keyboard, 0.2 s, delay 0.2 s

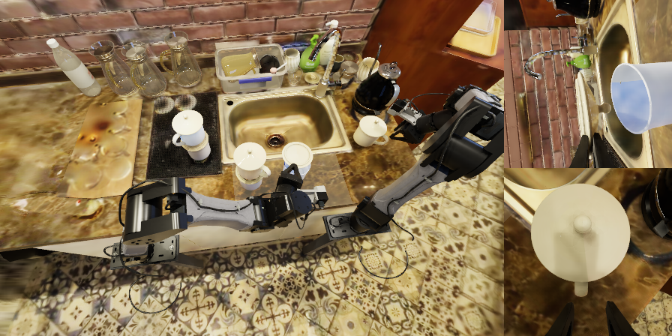R 515 651 468, -29 89 34, 64 -8 76, 33. L 127 610 307, 34 21 92, -9 98 -20, 5. Camera 761, -1 89 45, 100 1 0

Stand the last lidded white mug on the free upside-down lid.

R> f1 L> x5
